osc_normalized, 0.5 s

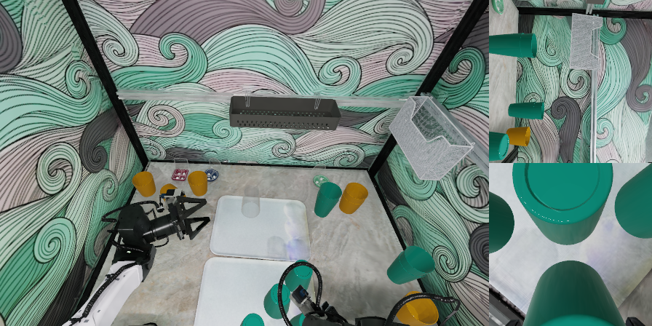R 73 -128 123, 33 29 -90, 66 -75 0, 65. L 306 168 273, 45 -89 0, 2 1 100, 92. Camera -46 39 852, 69 3 -72, 5 -100 1

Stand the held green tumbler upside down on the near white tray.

[0.000, -0.002, -0.091, -0.006, 0.007, 0.000, 0.48, -0.002, 0.001, 0.002, -0.001, -0.002, 0.002, -1.00]
